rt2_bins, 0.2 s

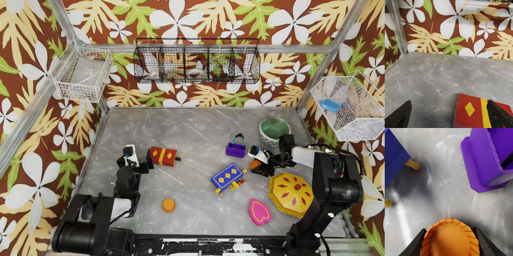R 345 -234 22, 22 57 -79, 92 -38 -1, 55. L 348 295 134, 99 5 -14, 6 -100 6, 92. Camera -117 59 888, 63 0 -78, 0 -100 0

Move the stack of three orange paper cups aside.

0 128 128 128 129 128 128 115 128 128 128 128 128 128 0
